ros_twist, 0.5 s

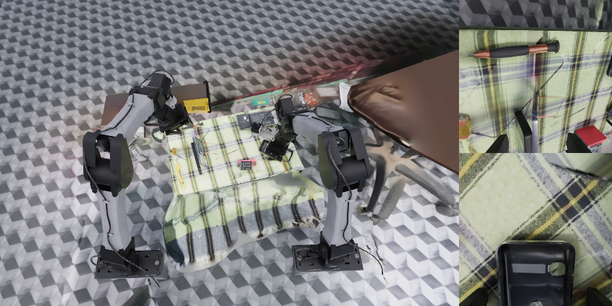R 395 -180 14, 12 23 -97, 89 -45 0, 86. L 452 143 95, 12 -41 -91, 24 -87 42, 52. Camera -103 -17 950, 46 0 -89, -3 -100 -2

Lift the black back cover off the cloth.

right_twist: {linear: {x: 0.001, y: 0.001, z: 0.000}, angular: {x: -0.01, y: 0.01, z: 0.00}}
right_gripper: {position: 0.045}
left_twist: {linear: {x: 0.000, y: 0.000, z: 0.000}, angular: {x: 0.00, y: 0.00, z: 0.00}}
left_gripper: {position: 0.052}
